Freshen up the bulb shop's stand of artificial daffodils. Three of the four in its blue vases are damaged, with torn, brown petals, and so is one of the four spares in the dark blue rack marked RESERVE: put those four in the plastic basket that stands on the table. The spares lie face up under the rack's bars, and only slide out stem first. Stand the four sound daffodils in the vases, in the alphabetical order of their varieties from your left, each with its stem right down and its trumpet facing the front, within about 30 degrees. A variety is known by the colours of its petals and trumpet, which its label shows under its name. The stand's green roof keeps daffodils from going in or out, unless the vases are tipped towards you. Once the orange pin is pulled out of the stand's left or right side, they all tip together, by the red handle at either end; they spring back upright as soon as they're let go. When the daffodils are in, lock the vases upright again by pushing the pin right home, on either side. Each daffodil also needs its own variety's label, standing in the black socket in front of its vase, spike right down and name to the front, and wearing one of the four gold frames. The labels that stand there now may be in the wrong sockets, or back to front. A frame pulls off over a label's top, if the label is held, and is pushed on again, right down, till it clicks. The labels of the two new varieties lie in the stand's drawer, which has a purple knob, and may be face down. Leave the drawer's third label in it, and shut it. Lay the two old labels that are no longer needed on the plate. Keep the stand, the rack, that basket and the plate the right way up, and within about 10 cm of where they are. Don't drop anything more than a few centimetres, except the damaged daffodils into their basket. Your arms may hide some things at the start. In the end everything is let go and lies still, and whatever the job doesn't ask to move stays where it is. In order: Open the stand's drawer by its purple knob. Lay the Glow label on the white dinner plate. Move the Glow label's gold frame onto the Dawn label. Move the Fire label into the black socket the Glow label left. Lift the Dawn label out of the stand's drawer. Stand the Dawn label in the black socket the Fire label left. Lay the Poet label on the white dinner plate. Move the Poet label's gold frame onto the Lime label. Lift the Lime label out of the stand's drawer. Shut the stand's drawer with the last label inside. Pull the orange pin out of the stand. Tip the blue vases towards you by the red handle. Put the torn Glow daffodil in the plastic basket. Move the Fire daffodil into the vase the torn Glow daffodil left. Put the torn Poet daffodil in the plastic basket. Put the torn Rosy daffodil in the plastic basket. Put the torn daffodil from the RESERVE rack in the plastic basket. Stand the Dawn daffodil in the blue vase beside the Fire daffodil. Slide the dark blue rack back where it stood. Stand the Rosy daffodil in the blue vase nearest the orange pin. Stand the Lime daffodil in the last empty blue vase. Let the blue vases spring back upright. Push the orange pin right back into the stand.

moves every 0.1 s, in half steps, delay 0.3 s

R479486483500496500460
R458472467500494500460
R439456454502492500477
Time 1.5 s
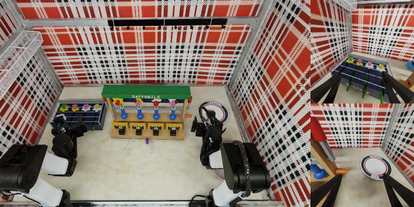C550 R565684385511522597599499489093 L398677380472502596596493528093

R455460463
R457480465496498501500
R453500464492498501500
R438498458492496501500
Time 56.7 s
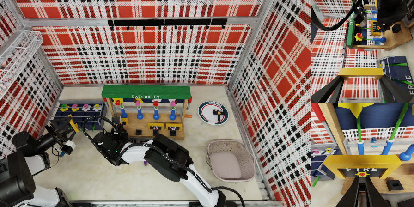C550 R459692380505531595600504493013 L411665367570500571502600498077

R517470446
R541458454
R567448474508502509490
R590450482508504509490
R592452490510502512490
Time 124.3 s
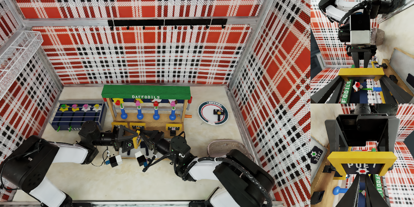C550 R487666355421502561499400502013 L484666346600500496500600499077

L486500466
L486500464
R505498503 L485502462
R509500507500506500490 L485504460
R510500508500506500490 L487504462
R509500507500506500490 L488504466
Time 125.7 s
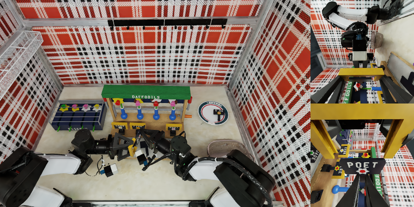C550 R487665356422501563500400502013 L480665337600500498500600499077

R495506493 L496502487
R497506494 L496502489
R497506496 L499500492
R499506496 L499498494
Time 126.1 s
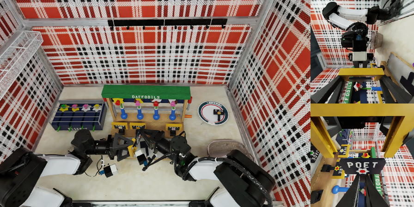C550 R487665355422501562500400502013 L480666336600500498500600498077

R500504498 L499496496
R500504500
hold
hold
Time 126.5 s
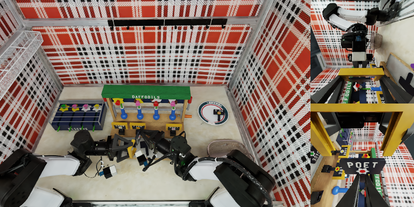C550 R487666355421501561500400502013 L480666336600500497500600498077

hold
hold
L479500510
L460500517500498500490
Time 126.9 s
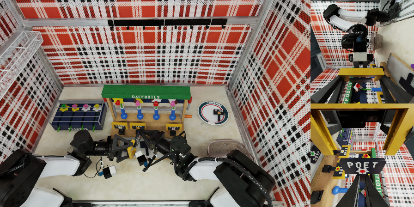C550 R487666355421501561499400502013 L480666335600500497500600499077

R535502490495506505490 L445502522
R570502480490510510490 L438500519
R595498500476520525490 L461500507
R602490529466530536490 L479500498
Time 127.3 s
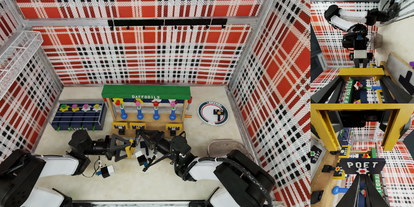C550 R488666354421502561499400502013 L475666338600500498500600499077

R598498552455536546490 L493500495
R601510556448536550490 L496500499
R607512556447538556490
R613508555448540562490
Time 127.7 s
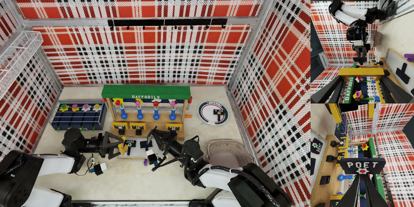C550 R504665357431499572513402512013 L470666338600499497501600500077

R612510551450540565490 L499500504
R612512550451540567490 L499500504
R615512553453542567490 L499500504
R615508557455542569490 L499500504
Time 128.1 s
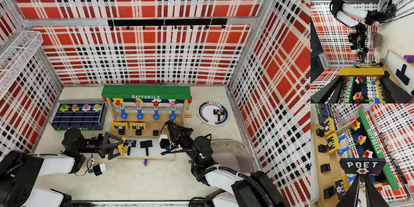C550 R525666368452502588546416528013 L470666338600499496501600500077

R615502565461544570490
R613502568463544569490
R611514576459544568490
R612520582457544566490
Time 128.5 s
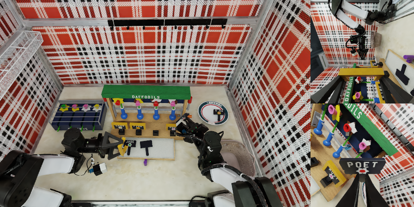C550 R543667376472509595573437527013 L470665338600499496501600499077

R607526591454544561490
R604534596451544557490
R594546597444544552490
R590554598439546547490
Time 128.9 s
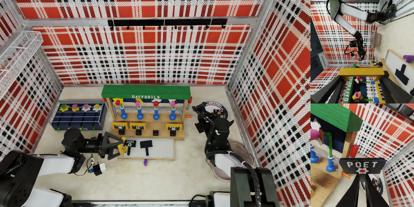C550 R561668389490521597593466517013 L470666338600500496500600499077

R577566592432544542490
R569578583423542538490
R549588560416536531490
R533594537409532526490
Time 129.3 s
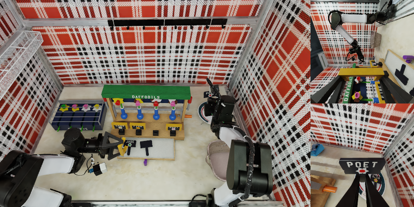C550 R575671409502544590599490503013 L470666338600500496500600498077

R514598498403526523490
R503598471398522520490
R490596431396518518490
R477592404395514516490
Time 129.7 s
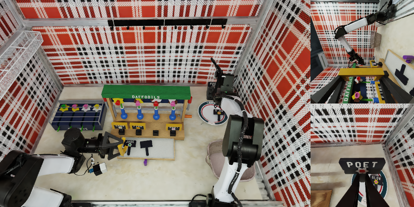C550 R582678425506572569599501490013 L470666338600500496500600498077

R468588386399510514490
R463584383405506513490
R469590394424506509490
R478596406442504506490
